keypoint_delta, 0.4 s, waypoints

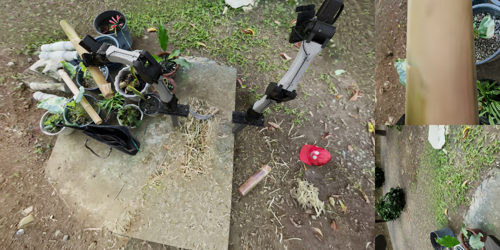R 498 625 679, 1 56 83, 15 82 -55, 94. L -562 863 623, -73 66 16, 65 61 46, 55. Camera 1578, 1 96 28, 100 -1 0

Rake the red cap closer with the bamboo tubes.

R499500499501496503502504498 L505501515474473491526523529
